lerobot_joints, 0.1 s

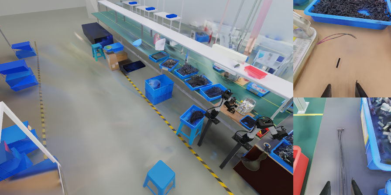R joints -40 93 45 5 -31 -24, 368 -416 95, 82 1 -57, 0 -100 -1, 25. L joints 6 115 56 -22 59 80, 350 126 17, 18 -84 -52, -98 -20 -1, 29. Camera -1525 -410 1645, 40 62 -67, 84 -54 0
{"right_j1.pos": -39.6, "right_j2.pos": 92.6, "right_j3.pos": 45.2, "right_j4.pos": 4.6, "right_j5.pos": -31.2, "right_j6.pos": -24.4, "right_grip.pos": 27, "left_j1.pos": 6.3, "left_j2.pos": 114.8, "left_j3.pos": 55.7, "left_j4.pos": -22.3, "left_j5.pos": 59.0, "left_j6.pos": 80.4, "left_grip.pos": 32}

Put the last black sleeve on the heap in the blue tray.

{"right_j1.pos": -39.6, "right_j2.pos": 92.6, "right_j3.pos": 45.2, "right_j4.pos": 4.6, "right_j5.pos": -31.2, "right_j6.pos": -24.4, "right_grip.pos": 27, "left_j1.pos": 4.0, "left_j2.pos": 115.6, "left_j3.pos": 55.7, "left_j4.pos": -15.6, "left_j5.pos": 61.0, "left_j6.pos": 78.3, "left_grip.pos": 33}
